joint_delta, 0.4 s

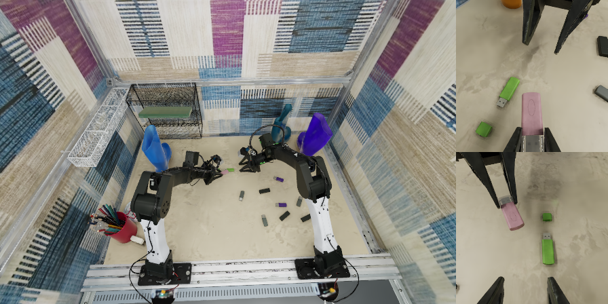R joints 17 135 105 -36 -53 -61, 457 -24 73, -1 83 -55, 100 0 -2, 39. L joints -13 114 65 0 43 37, 424 90 68, 31 -77 -56, -92 -39 3, 19. Camera -120 53 896, 64 -1 -77, -3 -100 -1

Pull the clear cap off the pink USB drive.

R530529490569514543501 L512669768212606757487
